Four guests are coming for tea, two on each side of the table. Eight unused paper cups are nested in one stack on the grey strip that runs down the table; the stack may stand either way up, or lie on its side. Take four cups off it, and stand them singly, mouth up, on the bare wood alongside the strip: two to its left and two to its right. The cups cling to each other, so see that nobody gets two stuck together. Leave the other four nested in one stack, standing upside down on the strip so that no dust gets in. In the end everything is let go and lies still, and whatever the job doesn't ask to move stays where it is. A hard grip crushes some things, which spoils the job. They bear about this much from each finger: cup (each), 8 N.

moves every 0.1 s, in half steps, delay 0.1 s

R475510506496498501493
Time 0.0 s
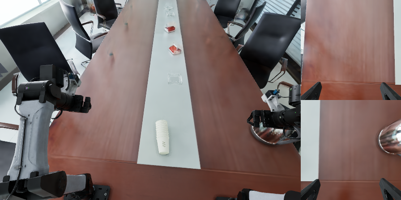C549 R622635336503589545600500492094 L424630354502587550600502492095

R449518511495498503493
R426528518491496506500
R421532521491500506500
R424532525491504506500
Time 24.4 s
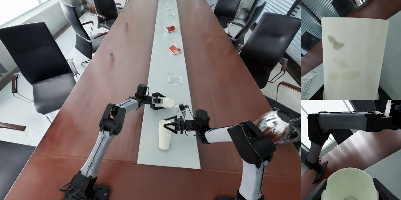C549 R522671358401506514515552584070 L534691412598521504491558419070

R505520503564504492500 L506474501446478479500
R506534507561506491500 L506478501446480479500
R506546511559508491500 L506484501446480479500
R505554511549508491500 L508488498446482479500
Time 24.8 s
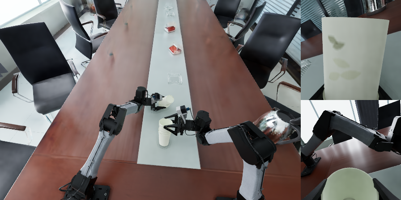C549 R522668357401501515515523596070 L533692413598515510504533406070

R504560509539506491500 L508492498450484478500
R504558509525506491500 L510500498457486481500
R506556507514506491500 L509510496464488483500
R506550507505506493500 L508516492468492486500
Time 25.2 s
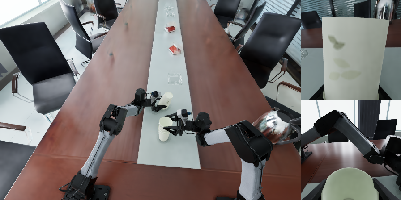C549 R522669358401499517516502599070 L533692414599509514514507401070

R503544505501504496500 L503514495479494490500
R503542505497502497500 L498508500488496492500
R503544505493502495500 L495504505495496495500
R503544505490502494500 L497504503
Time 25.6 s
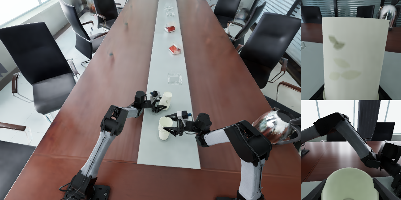C549 R522669358402497517517498599070 L533694414599507515515499401070

R503544505490502494500 L498502502
R503540503491502496500
R503528503493502495500
R502514502
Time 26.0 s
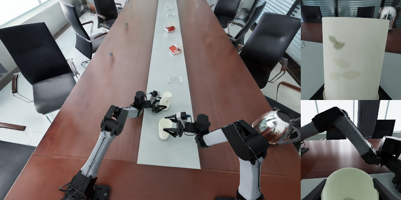C549 R522674358402500518518501598070 L533694414599507515515498401070

R502506502
R500506500
R500506500
R500506500
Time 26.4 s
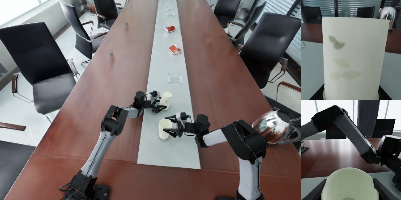C549 R522674358402500518518501598070 L533694414599506515515499401070

R502506502
R500504500
R500504500
R500504500
R502504502
R500504500
R500504500
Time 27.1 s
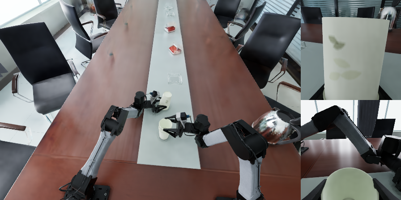C549 R522674358402500518518501598070 L533694414599506516516499401070

R500504500498500498524 L500502498500500500525
R500504500498500500524 L500502498500500500525
R500496500500500502515 L500502498500502500515
R498482500507498505500
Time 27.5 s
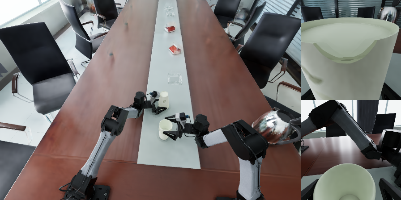C549 R523677358402504518519505598093 L533694414599506516516499401094

R498482500508498507500
R498482500508498507500
R498490498507498505500 L476480503503500497500
R498502498505498503500 L451462502505500497500
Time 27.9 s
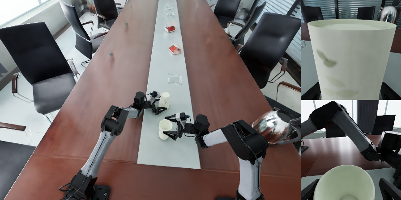C549 R522676358402502519519503598093 L532695414599506516516499401094

R498512500 L437450502507500496500
R500516500 L423436496507502496500
R500514498 L416434492505502497500
R500510498 L419430485509506496500
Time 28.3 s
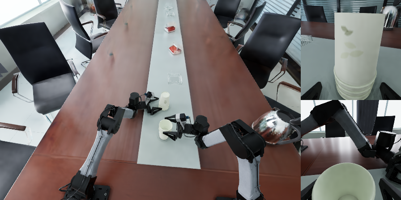C549 R522678358402501519519502598093 L520696414598507518519497402094

R498508498 L431430464511508495500
R500506498 L441430445513512495500
L451430433515514495500
L471428422519516492500
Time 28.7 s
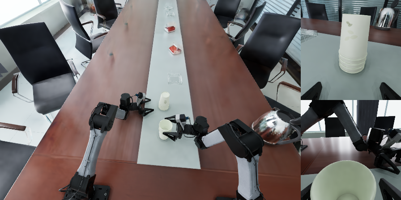C549 R522679358402501519519502598093 L508695408598508517518493402094

L484430416521516491500
L492436406519516492500
L500438433517514492500
L504438434517514492500
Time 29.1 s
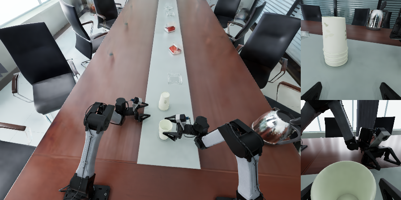C549 R522679358402501519519501598093 L504693395599505513513495401094

L505440427517514492500
L502446407513516493500
L505446429513514495500
L505446429515514495500
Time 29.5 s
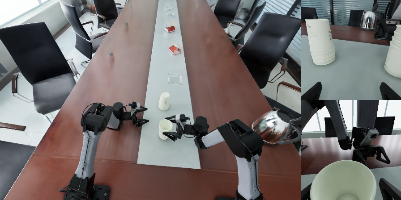C549 R522679358402501519519502598093 L502692384599504509509496401094

L502448424515514493500
L498452408513516493500
L501456430513514493500
L507454439513512493500
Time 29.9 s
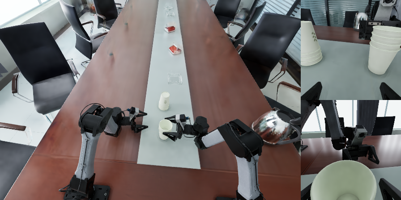C549 R522679358402501518518502598093 L501691373600503505505496400094

L510452445513508493500
L511456440511508495500
L511458448511508495500
L511460465513506495500
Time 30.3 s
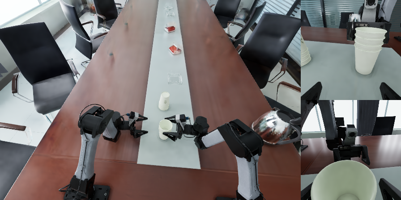C549 R522679358402501518518502598093 L502689364600501502502497400094

L513470477509502496500
L517476482505502497500
L519480486
L518484488
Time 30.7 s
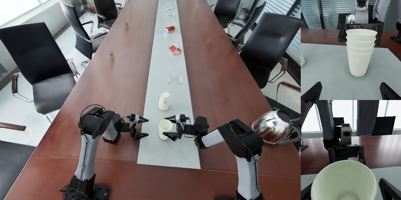C549 R522679358402501518518502598093 L504688361600500500500499400094

L516488490502500500500
L516494488
L514496491498498500500
L511494494
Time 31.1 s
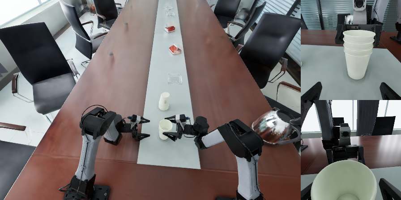C549 R522679358402501518518502598093 L506688360600500500500499400094

L507492496
L505492497
L505492497
L505492495
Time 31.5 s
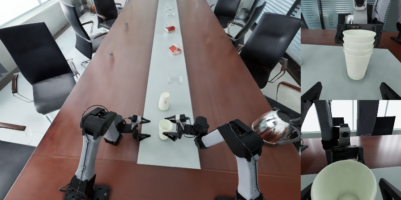C549 R522679358402501518518502598093 L506689360600501501501499400094

L503490497
L502490498
L502490500
L502490500
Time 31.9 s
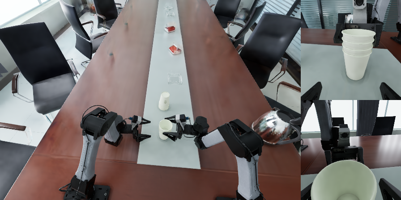C549 R522679358402501518518502598093 L506689359600501501501498400094

L502490502
L500494502
hold
hold
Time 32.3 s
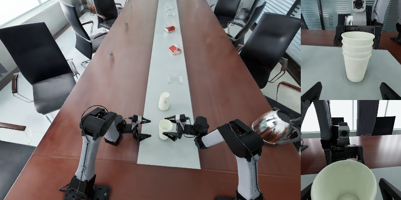C549 R522679358402501518518502598093 L507687359600500501501499400094

hold
hold
hold
R501502496 L517506492
R504504489 L533512484498502500500
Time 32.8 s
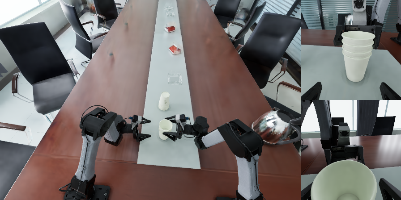C549 R522679358402501518518502598093 L507687359600500501501499400094

R504504489 L549518481
R504504491 L553524482
R503500495 L557526498497496503500
R503498495 L557526508497494503500
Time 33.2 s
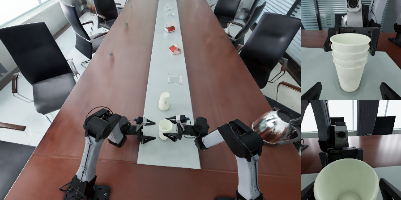C549 R523679357402501518518502598093 L517688355600500498498499400094

R502500498 L552526513495494503500
R502498498 L540528514495494503500
R500496500 L528526508495494503500
L524522505495496503500
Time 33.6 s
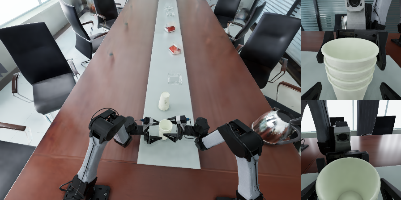C549 R523680357402501518518502598093 L523687356600500499499499400094

L519516504
L519514502498498502500
L519512502
L519510502
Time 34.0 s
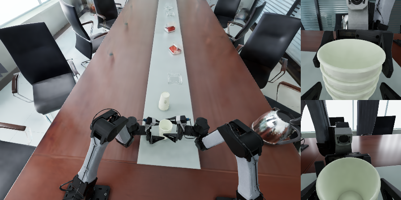C549 R523680357402501518518502598093 L526688356600501499499498400094

L519506502502498500500
L515504503
L509506504
L505506505
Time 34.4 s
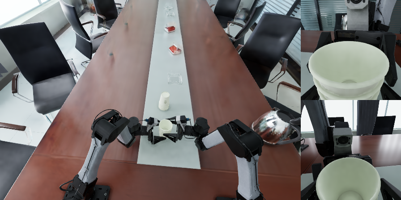C549 R523680357402501518518502598093 L528687355600501499499499400094

L503508505
L503508505
L503508503
L503508503
